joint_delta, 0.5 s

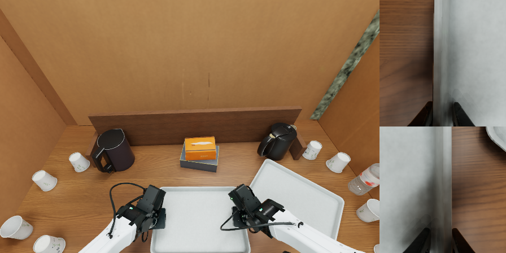R joints 33 65 30 -39 10 33, 190 -163 57, 31 -1 -95, -4 -100 0, 15. L joints -27 63 29 -39 -5 -25, 191 171 58, 31 -5 -95, -1 -100 5, 14. Camera -43 31 820, 69 0 -73, -2 -100 -2

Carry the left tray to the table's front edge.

R492562440610498467485 L489553432596464481486
